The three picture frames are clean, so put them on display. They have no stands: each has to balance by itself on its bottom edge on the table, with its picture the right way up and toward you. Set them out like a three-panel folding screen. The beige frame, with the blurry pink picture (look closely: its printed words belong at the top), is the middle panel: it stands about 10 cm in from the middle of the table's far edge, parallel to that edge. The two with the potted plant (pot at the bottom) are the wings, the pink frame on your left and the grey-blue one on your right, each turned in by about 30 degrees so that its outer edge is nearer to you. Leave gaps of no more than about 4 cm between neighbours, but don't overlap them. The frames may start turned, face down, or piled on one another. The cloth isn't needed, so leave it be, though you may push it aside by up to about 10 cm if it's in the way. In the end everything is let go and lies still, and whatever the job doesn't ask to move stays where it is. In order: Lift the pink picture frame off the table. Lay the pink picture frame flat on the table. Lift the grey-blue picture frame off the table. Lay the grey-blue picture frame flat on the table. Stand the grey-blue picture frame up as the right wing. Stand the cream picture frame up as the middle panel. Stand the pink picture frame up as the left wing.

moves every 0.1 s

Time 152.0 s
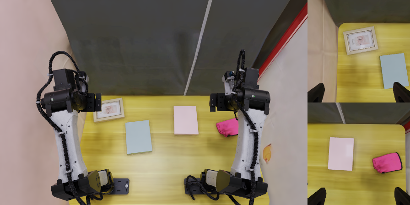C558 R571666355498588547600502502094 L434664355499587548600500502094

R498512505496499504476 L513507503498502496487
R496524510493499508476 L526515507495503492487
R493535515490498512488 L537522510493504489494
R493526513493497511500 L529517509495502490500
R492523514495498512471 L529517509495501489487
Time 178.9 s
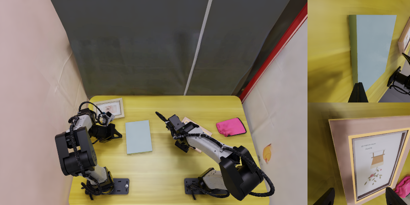C558 R546729338529591528556460573070 L459729342569572508571430510000

R492478493497502508500
R493480494498502507500
R494483495499502507500
R495485496500502506500
R495485497500502506500
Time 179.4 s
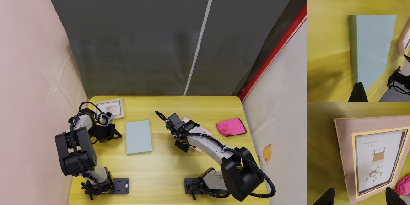C558 R546727337528592526556462574070 L459729342569572508571430510000

R495486497500502506500
R495486498501502506500
R494485498501502506500
R495485498501502506500
R495485498501502506500
R495485498501502506500
R495486498501502506500
R495486498501502506500
R495488499501501505500
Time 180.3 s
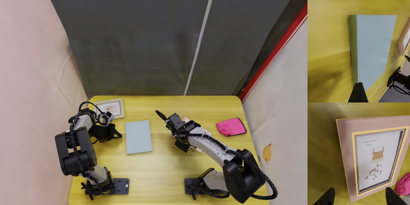C558 R545726336526593526557463573070 L459729342569572508571430510000

R496491499500501504500
R497491499500501504500
R496491499500501504500
R496491500500501504500
R497491500500501503500
R497491500500501503500
R497492499500501503500
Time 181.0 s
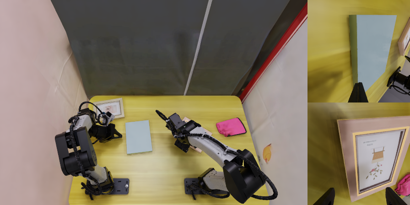C558 R545726336526593526558464573070 L459729342569572508571430510000

R497492499500501503500
R497492500500501503500
R497492500500501503500
R497492500500501503500
R497492499500501503500
R497492499500501503500
R498493499501501503500
R498494499501501503500
R498494499501501503500
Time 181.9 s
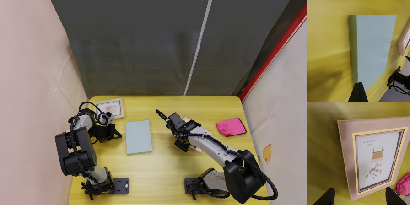C558 R545725336525593526558464573070 L459729342569572508571430510000

R499495499
R499495499
R498495499
R495484499498504506492
R493472499496507509492
R487471500494511514484
R485478498491515516488
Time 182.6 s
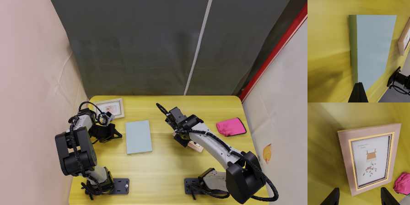C558 R542718339520595525563468571056 L459729342569572508571430510000

R482490493488516518483
R477496493486515519489
R471499495486515520484
R467499499487515522489
R464499502488515523484
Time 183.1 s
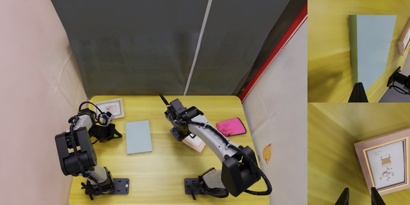C558 R533716339500599510580494560027 L459729342569572508571430510000

R462498503489515524490
R458497507490515524485
R455495510491514526489
R454494514492514526484
R453493516492514527489
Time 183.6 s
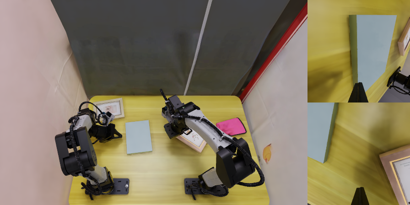C558 R521716339478598498587521544000 L459729342569572508571430510000

R454493517492514527500
R454494518491514528500
R458496518491514527500
R460498518490514527500
R466504516490514526500
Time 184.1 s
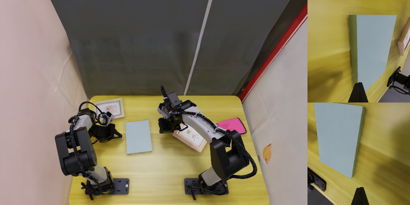C558 R508717343453588493585547525000 L459729342569572508571430510000

R471511513488514524500
R480518508490510519500
R485519507493506514500
R488515506497504511500
R491512506499502509500
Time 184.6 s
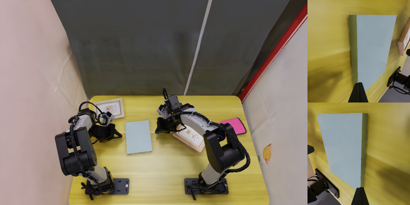C558 R503723345441580491580560510000 L459729342569572508571430510000

R493510505500502508500
R494510504500501507500
R495510503499501507500
R495511503499501506500
R496511502499501506500
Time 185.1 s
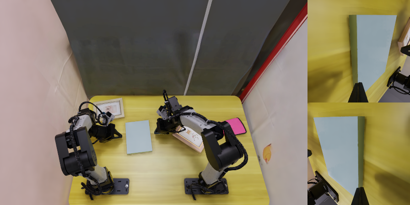C558 R502727346439579492578561509000 L459729342569572508571430510000

R496508502499500506500
R496505501499500506500
R496503502499500505500
R496502501499500505500
R497502500499500505500
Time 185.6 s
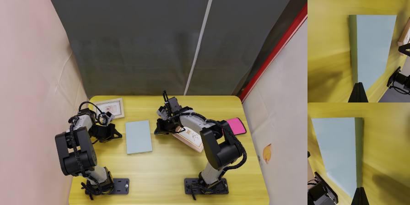C558 R502728346439579492578562509000 L459729342569572508571430510000

R497502500499500505500
R497502500499500505500
R497502500499500505500
R497502500498500505500
R497503499498500505500
R497502499498500505500
R498503499499500505500
R498503500499500504500
R497502500499500504500
R497502500499500505500
R497502500499500505500
R497502500499500505500
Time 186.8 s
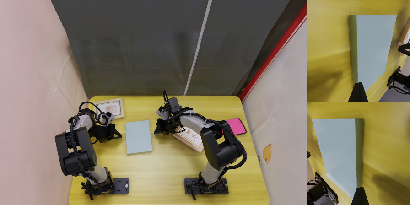C558 R502728346438578492578562509000 L459729342569572508571430510000

R497502500499500504500
R498502499498500504500
R498502500498499504500
R498501500499500503500
R498501500499500503500
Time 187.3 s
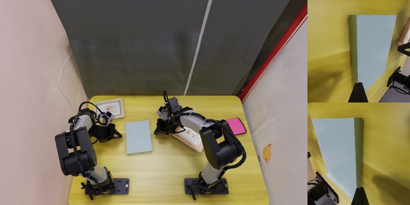C558 R502729346437578492577563508000 L459729342569572508571430510000

R498500500500500503500
R498500500500499503500
R498500500500499503500
R498500500499499503500
R498509500499500503500 L500511501
R497518500499500503500 L500522503
R497520500500500503500 L501523502
R497517500500500503500 L501520499
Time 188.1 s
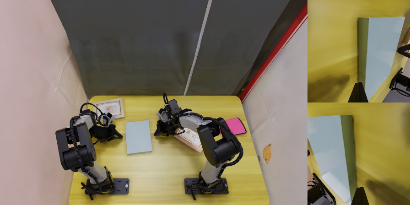C558 R502734345438578491577563507000 L459734342569572508571430510000

R496510502501500504500 L500513500
R496508503501500504500 L500512500
R494507501501499503500 L504509498
R491505500500499503500 L507506497
R488502499500499503500 L511504498
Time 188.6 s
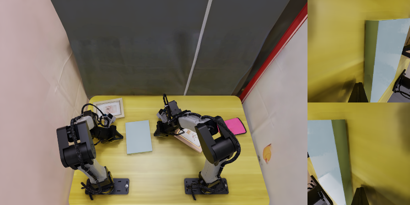C558 R502736346437577492577563508000 L459736343569572509571431509000

R486501499 L513502499
R482497497500498505500 L514499498499500497500
R481494498501497507500 L512495497500500495500
R482492499502496508500 L510494497500499494500
R485493500501496508500 L508495497500499495500
